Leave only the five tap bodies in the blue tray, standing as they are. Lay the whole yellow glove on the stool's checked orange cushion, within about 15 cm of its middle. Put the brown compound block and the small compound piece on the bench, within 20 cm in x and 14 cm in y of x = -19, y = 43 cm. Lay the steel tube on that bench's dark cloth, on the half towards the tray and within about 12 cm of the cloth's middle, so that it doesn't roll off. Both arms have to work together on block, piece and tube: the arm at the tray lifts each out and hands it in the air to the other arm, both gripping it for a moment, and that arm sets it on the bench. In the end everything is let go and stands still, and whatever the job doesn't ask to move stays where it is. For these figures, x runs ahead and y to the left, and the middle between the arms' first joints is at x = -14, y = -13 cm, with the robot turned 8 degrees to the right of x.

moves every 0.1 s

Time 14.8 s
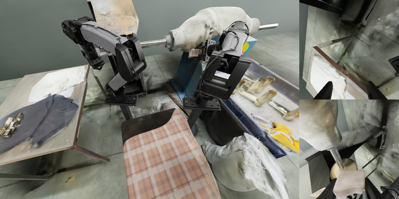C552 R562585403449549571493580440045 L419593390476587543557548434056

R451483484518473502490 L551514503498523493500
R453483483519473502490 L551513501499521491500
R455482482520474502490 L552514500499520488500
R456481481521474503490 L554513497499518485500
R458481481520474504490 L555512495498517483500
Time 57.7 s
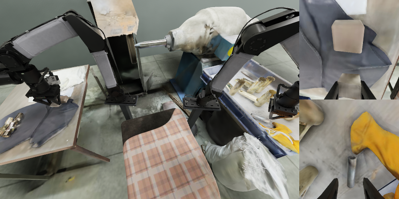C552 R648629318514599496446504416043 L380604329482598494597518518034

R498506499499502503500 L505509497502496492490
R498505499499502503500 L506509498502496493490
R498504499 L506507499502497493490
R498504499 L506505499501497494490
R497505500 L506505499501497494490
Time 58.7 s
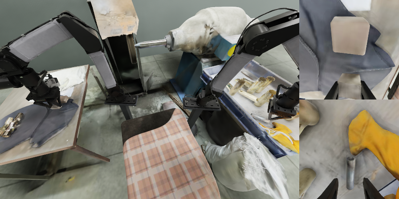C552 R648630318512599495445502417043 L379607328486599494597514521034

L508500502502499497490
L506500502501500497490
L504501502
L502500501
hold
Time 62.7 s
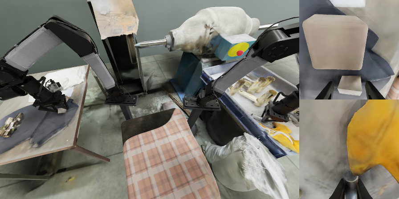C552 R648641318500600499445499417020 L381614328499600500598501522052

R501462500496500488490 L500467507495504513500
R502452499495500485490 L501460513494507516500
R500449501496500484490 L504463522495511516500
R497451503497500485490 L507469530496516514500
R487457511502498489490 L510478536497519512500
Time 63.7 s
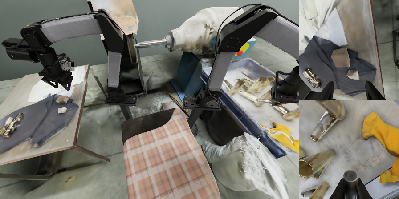C552 R643612326527596503453516413020 L387595348467594497594532486052

R464478538518493500490 L519497540502523506500
R465479540518493500490 L521498540502523506500
R468479543518492499490 L523500540503523505500
R469479545518491498490 L525501539503523504500
R470480547517490497490 L526502538504522503500
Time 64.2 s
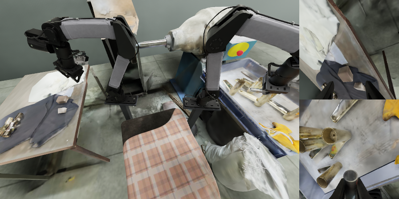C552 R635605337530594519460531414020 L394594361462592508585538463052

R471479549517489497490 L527504537504522502500
R472480549517488496490 L529505535505522501500
R473480548517488496490 L531506534505521501500
R472481547516487496490 L533506532505521500500
R472481547516487496490 L534507531506521499500
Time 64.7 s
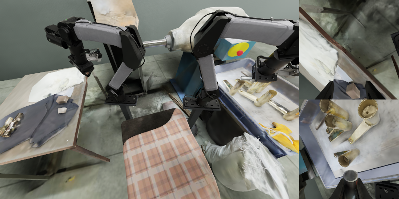C552 R626597355531587539478546414020 L406594375465591524568542440052

R471481546516486496490 L535507528506520497500
R471482546516486496490 L537508527507519496500
R470482545516485496490 L539508525507518494500
R469482544516485496490 L541509523507517493500
R468482542516484497490 L542509520506516491500
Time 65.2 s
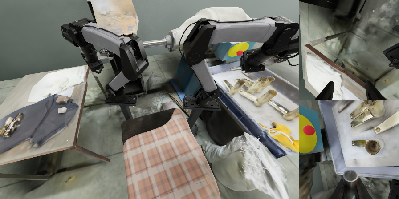C552 R616591371527578556501557418020 L420596385477590537551544426052

R467483542516484497490 L543509518506516490500
R466483540516483498490 L543508514506515489500
R466483539516483498490 L545508512506514488500
R467481536517483497490 L546507509505513486500
R468481535517482496490 L547507507503513484500
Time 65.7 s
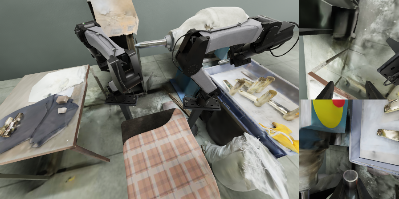C552 R604587384515571569523566428020 L435598389495590544539542418052

R467480534517481496490 L547506504502511483500
R467479533518480496490 L548506502501511482500
R466478530518479497490 L548504499499509481500
R465477528518479497490 L548504497497508479500
R463476527518478497490 L548502495496506478500
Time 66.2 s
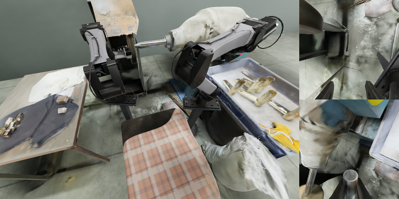C552 R589582396495558581547573451020 L454599389523589540528533410052

R461476525518478498490 L548502493494504477500
R461477522518478499490 L548500492492503477500
R461476519518478499490 L547498492490501476500
R460475516518478500490 L547495494489499476500
R459473515518478500490 L547493496488497475500
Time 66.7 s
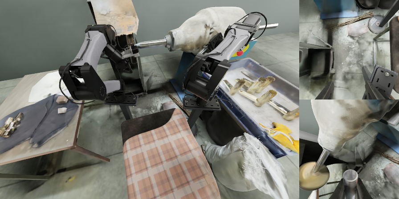C552 R572577403470547583560577479019 L471598384547585524525513404052

R457473512518477501490 L547491500487496475500
R457473509518477501490 L547489502486494475500
R457472506518477502490 L546487505486493475514
R457472503518477503490 L546485506486493474514
R456471500518476504490 L545481508486492474508
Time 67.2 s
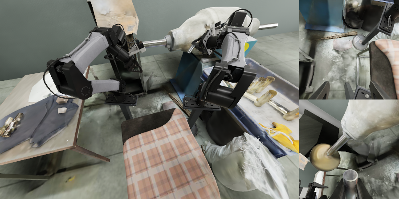C552 R555572405444535575562578510019 L486595381566574511530487405066

R456471497518476504490 L545478508486493473500
R456471494518476505490 L544475508486494473500
R456471492517476506490 L542472508486495473500
R457472489516476506490 L540468509487496472500
R458472487516475507490 L538465509488497471500
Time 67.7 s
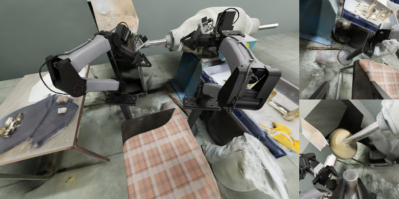C552 R537566402421522558550577540019 L499588382582557503531460414066

R460474485515475507490 L535462508489499471500
R461476483514476507490 L532458506491501470500
R462476480515476508490 L526452505493502469500
R463475477515476508490 L522449503494504469500
R469477478514478508490 L515445500498506469500
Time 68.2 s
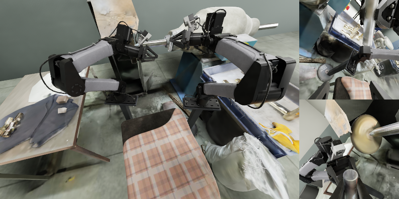C552 R520562395406511532529573562019 L508577385595532498520436426066

R473478479513480508490 L509443497501507470500
R480482482511484507490 L510448493505507474500
R484484483510486507490 L512454491508507478500
R492485488508491505490 L509465492509506483500
R495487491506494504490 L511473492509504487500
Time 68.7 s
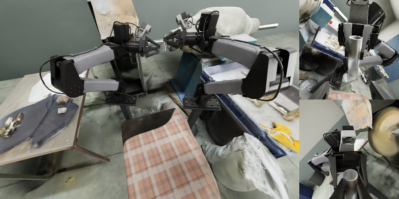C552 R513559390401504516514569571019 L511565384599509493501431428066

R498489492505496504490 L511479494509502490500
R498490492505496503490 L513483495508501492500
R499492494504496503490 L510488501507499493500
R500493494503497502490 L509490504507497494500
R500493495503497502490 L509490504507496494500
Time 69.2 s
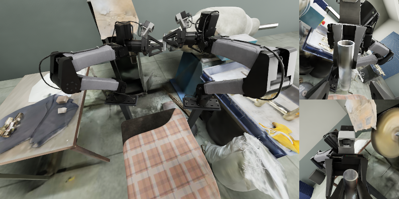C552 R512558389401503514512567573019 L515563381599506487495432427066

R500493495502498502490 L509490502507497494500
R500493495502498502490 L508490503507497494500
R500494496502498502490 L507490504507496494500
R501497498 L506489504507496494500
L504489504507496494500
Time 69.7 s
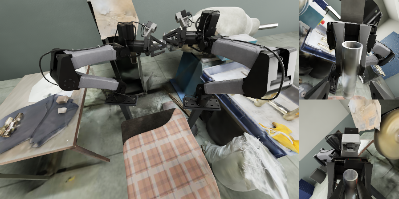C552 R512556388401501511509566574019 L518563380599506488495431427066

L503488505507497494500
L502488505507497494500
L501488504507497494500
L500487503508497493500
L500486502508498493500
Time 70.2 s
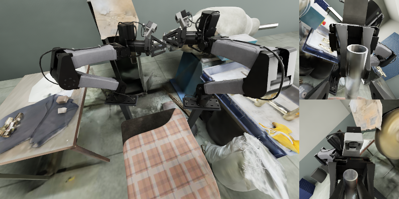C552 R512556388401500511508566574019 L518563381599506489496432427066

L501489502507498494500
L501492501505499496500
L500495501504499497500
L500497500
hold
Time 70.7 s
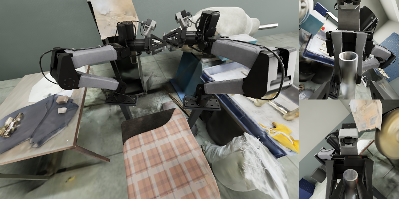C552 R512556388401500511508566574019 L518561382600502491494436424066

hold
hold
L499500500500500500460
L499500500500500500460
L499501499500500500460
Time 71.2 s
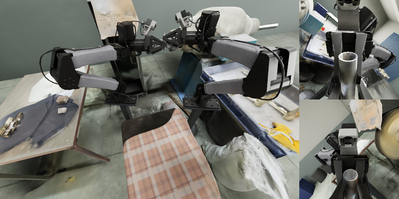C552 R512556388401500511508566574019 L519561382600502491494436424027

L499500500500500500473
L499499499500501500481
L499499498500501500481
L500499498500501500481
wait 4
R500500500500500500532
R500500500500500500532
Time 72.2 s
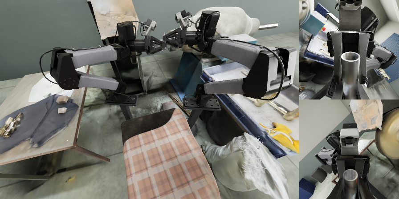C552 R512556388401500510508566574025 L519561382600502492495436424020

R500500500500500500525
hold
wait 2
R503500499 L496499500
R506500499 L493499500
R514501502498502499500 L486501502501500501490
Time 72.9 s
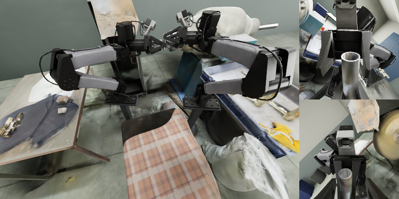C552 R513557389401501513510567574050 L517560382600502491494436423020

R521502501497503499500 L480504504501499503490
R527502506494508498500 L484515506503497510490
R529502510492511498500 L491525505505497517490
R530504514490514497500 L494531504507497522490
R530502515490516497500 L492534506510495524490
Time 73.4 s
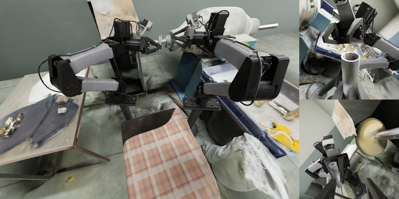C552 R526560397406505532525575561050 L512564383599514495504443418020

R532501513491518497500 L487539507512494525490
R533503512492519496500 L484543508513494527490
R536505511492521495500 L479542508513495528490
R537507511492522495500 L475539508514496528490
R538509508492522495495 L471537507515498528490
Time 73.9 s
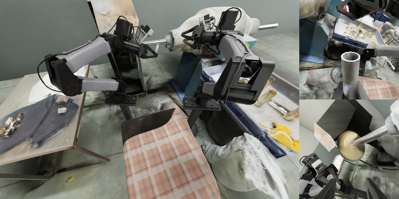C552 R541563405419514557543581540049 L507577384591541505522462410020

R539511505492522494495 L467536507515498528490
R539510501492521494500 L463533506514500529490
R539510498492521493500 L460532505514501529490
R538511495492521494500 L457529504513502529490
R537512492491521494500 L455529502512503529490
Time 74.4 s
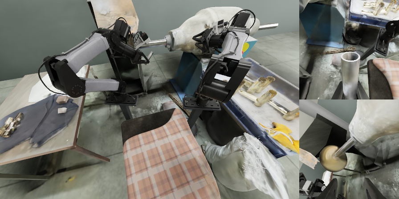C552 R558569407440526576554583515046 L496587387577562516531486406020

R537511489491520494500 L453526500511503529490
R536510488490520494500 L452524499510504529490
R535510485490519494500 L450521498509504528490
R534511483489519495500 L449518497508504528490
R534512481488519496500 L449515495506504527490
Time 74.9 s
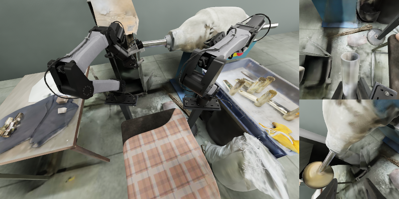C552 R577575403471540587558580482046 L478597390551581528531513406020

R534511481487519498500 L449513493504504527490
R533511479487518499500 L449511492502503526490
R532511477487518500500 L449510490501502526490
R531510475487518501500 L450509488499501525490
R529509474487518502500 L450507487497499524490
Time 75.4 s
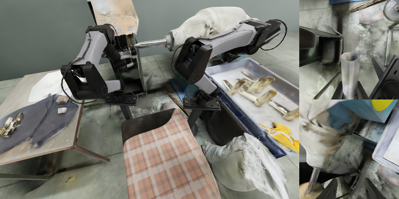C552 R592581396495553584547576455046 L461601391527589535529528408020

R528507473487518504500 L450504486495497523490
R528507472487518505500 L451503485493496521490
R527506470487518506500 L452501483491495519490
R526506469487518506500 L453501481490493517490
R524505468488518507500 L455499480488492515490
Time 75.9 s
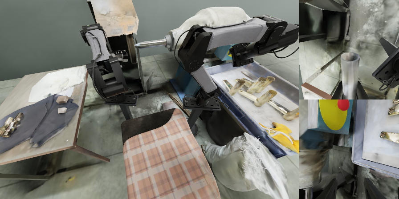C552 R607586383515568572522568431046 L439602389497593536534535412020

R524505467489519507500 L457498479487490513490
R523504465489519508500 L458496478487489511490
R522504464490520509500 L458495477487487509490
R521503464490521510500 L458493475488486508490
R520503463491522510500 L459492475489485507490
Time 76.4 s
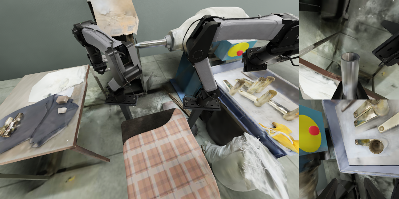C552 R618589370525578558498560420046 L424601382480595524546531417020

R519503462492522510500 L459491475490485506490
R518503461492523510500 L459490475491484505490
R518502460492523510500 L460489474492484504490
R517502460493523510500 L460489473493483503490
R516502458493524509500 L462489471493483502490
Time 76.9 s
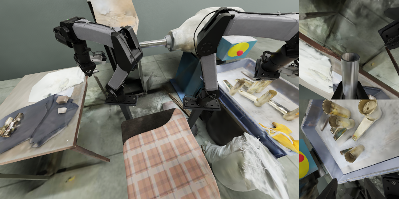C552 R626592354529586542466550420046 L409598374471595511564528428020

R516502458493524509500 L463490470494483501490
R516501457493524508500 L464491469494483501490
R518501456493525507500 L465491468495482500490
R517501454492525506500 L466492466496482500490
R516501453492526505500 L467492465497482499490
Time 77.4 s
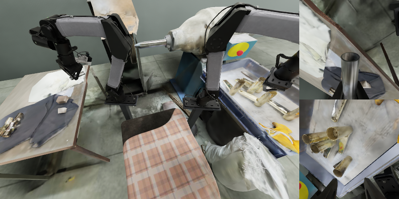C552 R632596336528593525435537434046 L394594362469595499581526448020

R516501452492526504500 L469493464497482499490
R515501452492526504500 L469495464498482498490
R514501451492526504500 L471497463499482497490
R513501450492527504500 L471499462499481497490
R512501449492527503500 L473501462500481497490
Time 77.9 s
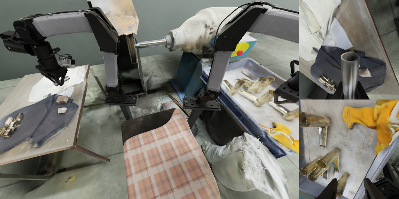C552 R636598320527596511417529453046 L382592351471595493590525465020

R511501449492527503500 L474503462501481496490
R510501449492527502500 L475505461502480496490
R509501449492528502500 L475507461503480496490
R507507451493527504500 L477510461504480496490
R507511453494525505500 L478512462505481496490
